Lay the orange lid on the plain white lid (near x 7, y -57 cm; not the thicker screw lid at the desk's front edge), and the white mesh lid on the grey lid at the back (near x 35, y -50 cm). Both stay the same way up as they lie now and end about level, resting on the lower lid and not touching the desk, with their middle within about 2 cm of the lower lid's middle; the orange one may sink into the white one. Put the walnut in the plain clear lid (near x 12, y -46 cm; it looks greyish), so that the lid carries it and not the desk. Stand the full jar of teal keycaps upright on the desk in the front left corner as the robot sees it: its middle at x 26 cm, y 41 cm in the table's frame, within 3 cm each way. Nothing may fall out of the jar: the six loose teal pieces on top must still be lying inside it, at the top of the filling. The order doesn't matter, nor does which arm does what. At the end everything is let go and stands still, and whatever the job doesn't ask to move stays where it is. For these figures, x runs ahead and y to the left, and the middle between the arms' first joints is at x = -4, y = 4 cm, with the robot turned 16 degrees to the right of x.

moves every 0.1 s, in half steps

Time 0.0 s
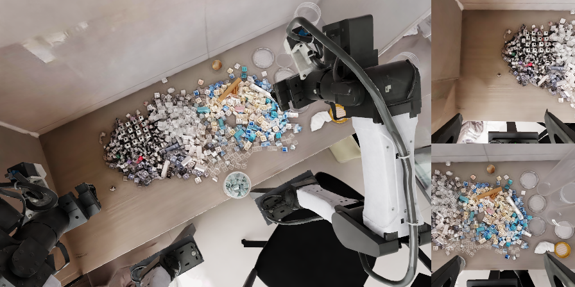C579 R545633314478589541590502543092 L421632247478588542590501544092

R503518511502502501460
R507536525502504501460
R513560542506508501460
R519572552508510502460
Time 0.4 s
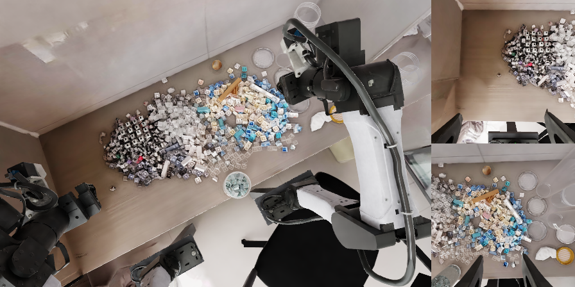C579 R545642320479588542591502541031 L421632247478588542590501544092

R525592558510512503472
R527600561511512504491
R529610558513514505500
R529614558514514508500
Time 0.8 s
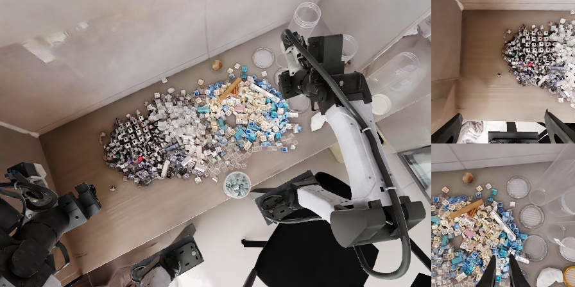C579 R549658332481584550594500535013 L421632247478588542590501544092

R530622553516514509500
R532628550515514511500
R529630542512514511500
R526624540510514510500
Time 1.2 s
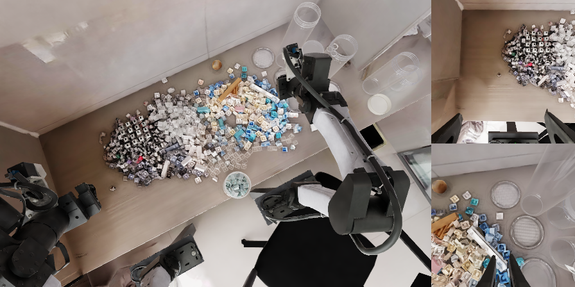C579 R555681344483575564596499527013 L421632247478588542590501544092

R517604535504510509500
R511586529501506507500
R505546519499504506500
R502518508499502506500
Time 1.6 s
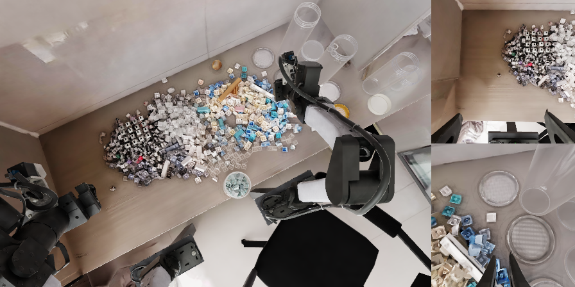C579 R557694348484574565597500524013 L421632247478588542590501544092

R502498505
R502496505
R502496505
R502496505
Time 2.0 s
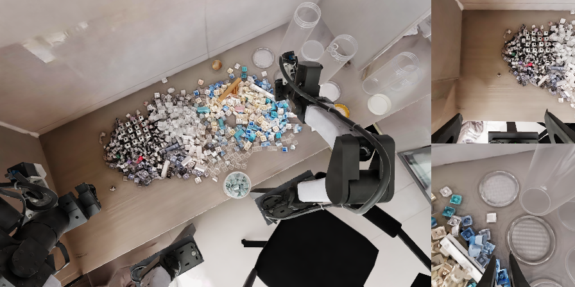C579 R557694348483574565597501524013 L421632247478588542590501544092

R503498504
hold
hold
hold
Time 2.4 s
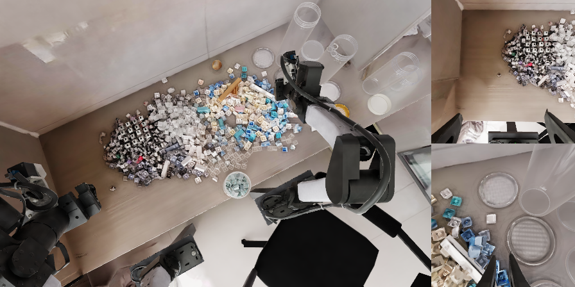C579 R557694348482573566597502524013 L421632247478588542590501544092

hold
hold
R501514519
R501528535503500499500
R502536542
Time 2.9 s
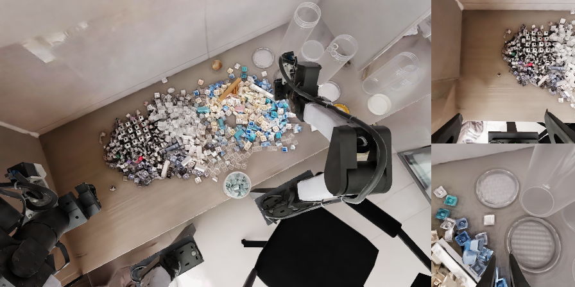C579 R557698350482573565597502524013 L421632247478588542590501544092

R502526549505500498500
R501510547510500499500
R501502539510500499500
R501496526507500499500
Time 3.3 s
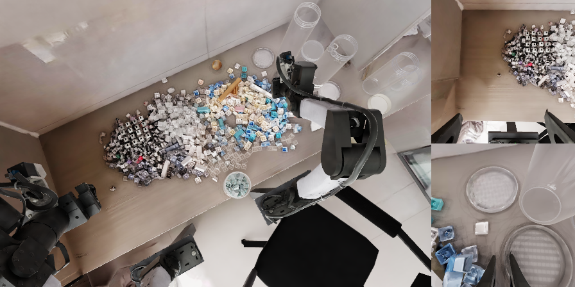C579 R557704355483572567597502523013 L421632247478588542590501544092

R500492521
R500490516
R498488515
R498488515
